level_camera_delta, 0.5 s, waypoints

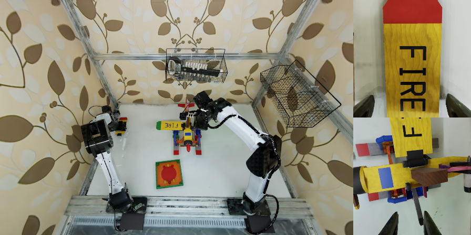R 94 651 488, -26 91 32, 14 -29 95, 30. L -432 853 606, -1 94 33, 100 0 5, 88. Camera 871, -2 77 64, 100 2 0

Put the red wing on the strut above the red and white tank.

R500500500500500500501 L501504501499500500460
